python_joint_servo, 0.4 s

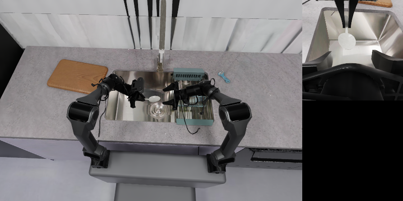R joints 15 106 -60 75 60 55, 313 -29 311, 10 87 -49, 99 -6 9, 74. L joints -12 99 -62 -47 57 104, 306 97 292, 5 -62 -78, 100 3 4, 8. Camera -193 18 1177, 48 3 -87, 4 -100 -1
right.servo_j([0.255, 1.853, -1.056, 1.316, 1.053, 0.954])
right.gripper.move(0.074)
left.servo_j([-0.211, 1.724, -1.077, -0.820, 0.987, 1.812])
left.gripper.move(0.008)

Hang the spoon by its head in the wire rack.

right.servo_j([0.258, 1.854, -1.055, 1.379, 1.128, 0.961])
right.gripper.move(0.073)
left.servo_j([-0.212, 1.724, -1.091, -0.843, 1.009, 1.809])
left.gripper.move(0.000)
